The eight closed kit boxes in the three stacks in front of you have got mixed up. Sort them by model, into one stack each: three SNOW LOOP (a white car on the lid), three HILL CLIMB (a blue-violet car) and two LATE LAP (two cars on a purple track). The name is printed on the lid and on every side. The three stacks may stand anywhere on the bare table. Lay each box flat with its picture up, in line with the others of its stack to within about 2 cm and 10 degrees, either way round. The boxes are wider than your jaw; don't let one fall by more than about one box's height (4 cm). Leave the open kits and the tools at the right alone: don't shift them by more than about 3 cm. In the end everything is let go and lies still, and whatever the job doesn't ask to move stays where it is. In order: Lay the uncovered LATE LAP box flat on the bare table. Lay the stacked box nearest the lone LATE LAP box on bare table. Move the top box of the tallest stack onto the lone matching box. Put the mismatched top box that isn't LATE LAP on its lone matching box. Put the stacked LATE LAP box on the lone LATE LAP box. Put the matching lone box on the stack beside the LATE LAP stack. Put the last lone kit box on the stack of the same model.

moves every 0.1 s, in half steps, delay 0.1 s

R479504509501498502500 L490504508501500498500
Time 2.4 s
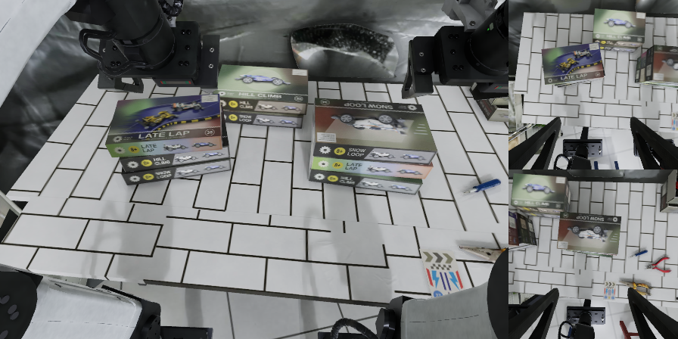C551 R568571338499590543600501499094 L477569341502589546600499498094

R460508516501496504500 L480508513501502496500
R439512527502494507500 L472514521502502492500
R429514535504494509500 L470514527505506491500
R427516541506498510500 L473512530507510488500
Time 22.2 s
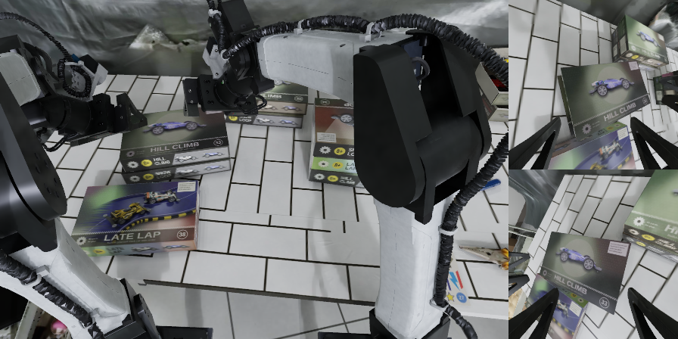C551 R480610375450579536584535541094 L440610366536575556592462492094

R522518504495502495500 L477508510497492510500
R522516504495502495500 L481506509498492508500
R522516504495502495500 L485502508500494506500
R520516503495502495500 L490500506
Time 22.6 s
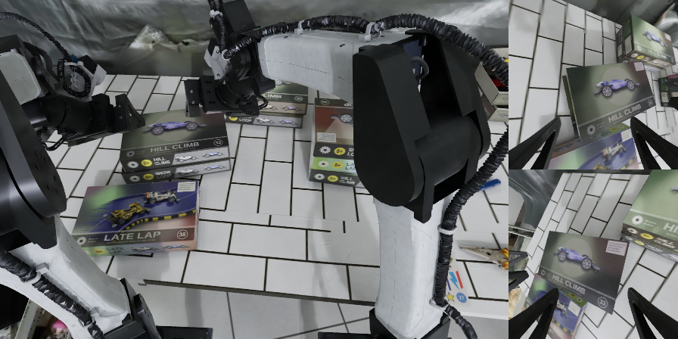C551 R480610375450579536585535541094 L437611367532577556593465495094

R520516503495502495500 L495500505
R520516503495502495500 L497500503
R518516503495502495500
R518516503495502495500
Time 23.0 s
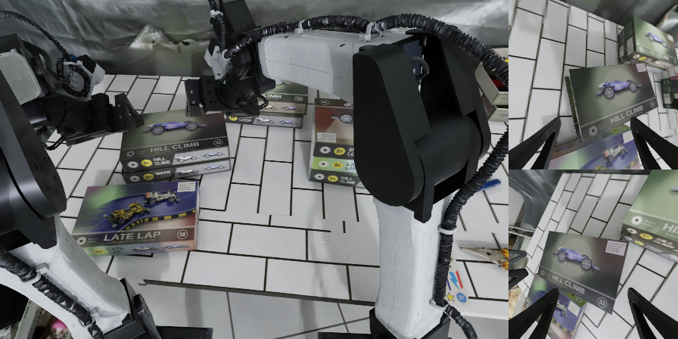C551 R480610375450579536585535541094 L437611367531577556594466495094

R518516503495502495500
R518516503495502495500
R518516503495502495500
R518516503495502495500
R512510501
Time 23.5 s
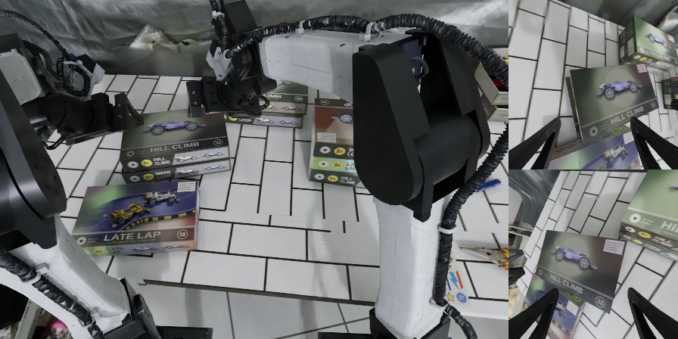C551 R482611375452580535585534540094 L437611367530577556594466495094

R506504502
hold
hold
hold
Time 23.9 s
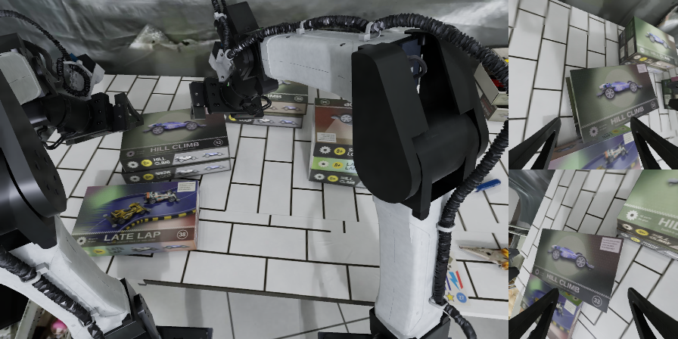C551 R482612375452581534586534539094 L437611368530577557594466495094

hold
R504530501 L502530499
R506560502 L504560499
R506558502 L505560497
R501574502 L507574496
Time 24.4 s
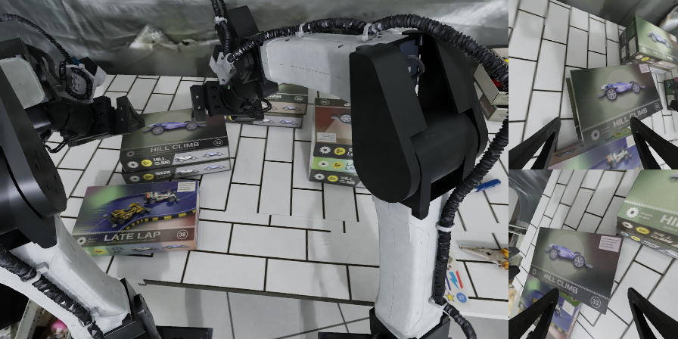C551 R483617374453582533586533539094 L437617367531577556594466495094

R494574507 L506572502
R486566507507502504500 L512570501
R478560505507502504500 L516564502
R468534504507502504500 L521538506
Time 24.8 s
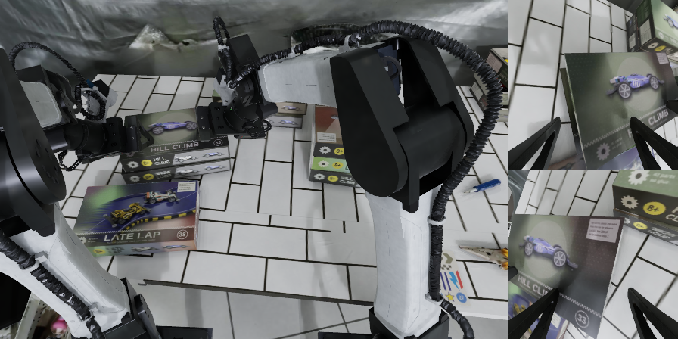C551 R483626375453582533586534539094 L439625368531576557594465495094

R468532498 L526530503
R460526485500498500500 L535528493494500498500
R454520479499496502500 L541526484491502494500
R449508474498492506500 L544518476489508489500
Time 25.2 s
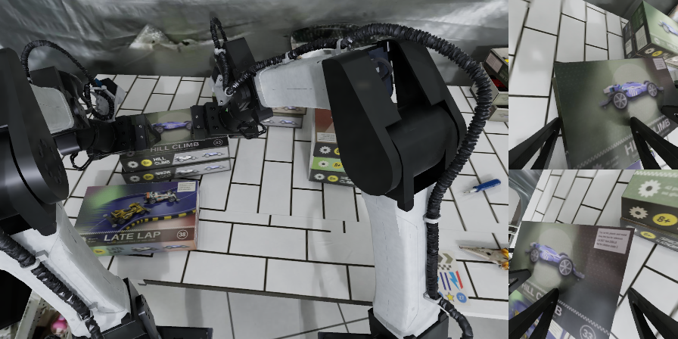C551 R479626376450579535584535540094 L443625372531574560594466493094

R446496471497488510500 L548512469488512484500
R450486472499486512500 L552506468488514482500
R442478468498482516500 L557498465489516478500
R442458470500482516500 L555478471491516479500
R439436471502482517500 L555458473493516480500
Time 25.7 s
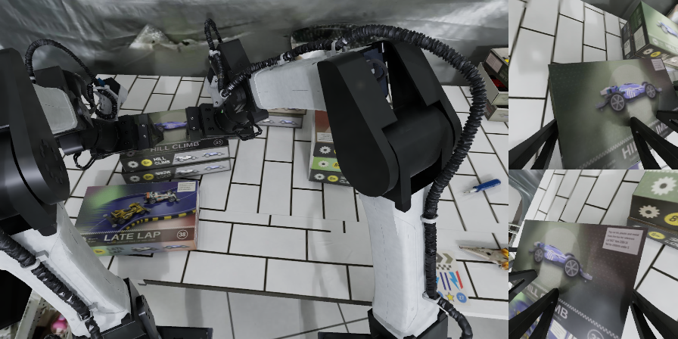C551 R477626375450579534584535541094 L443625371531574560594466493094

R441410474502482517500 L554430475495516480500
R438386475505482520500 L551404479498516483500
R438396475507482520500 L551412480502516484500
R441418472507482520500 L553436479503516482500
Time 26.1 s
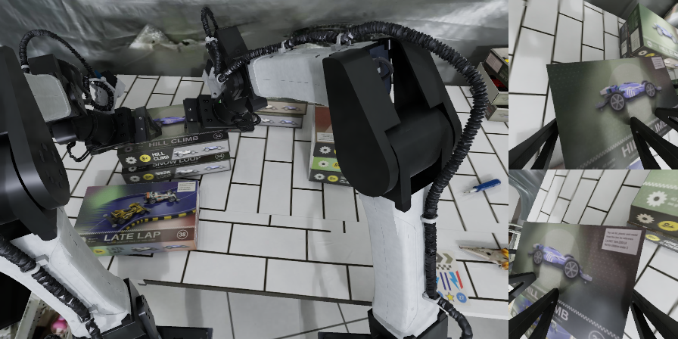C551 R477619376450580534584535540094 L442618371531575558594466495094

R445438465505482520500 L558464476499518481500
R446442463505482520500 L556472478499518479500
R444440469507482520500 L555470481503518482500
R442438470509482521500 L553468487505518483500
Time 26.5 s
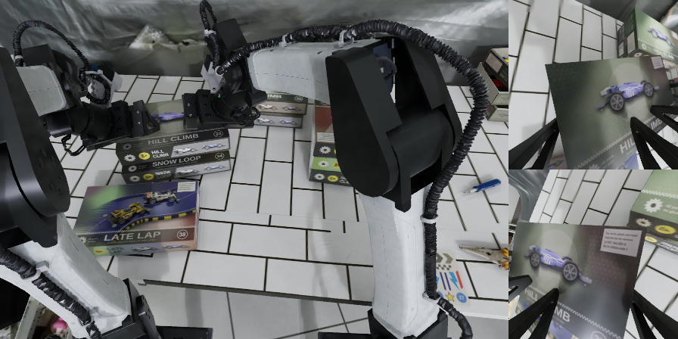C551 R477619375451581532585535540094 L443617370532577556593464496094

R441436472509482521500 L553466489505518483500
R441436472509484521500 L553466489507518483500
R441436472509484521500 L551466489507518483500
R441436472508484523500 L550466491507518483500
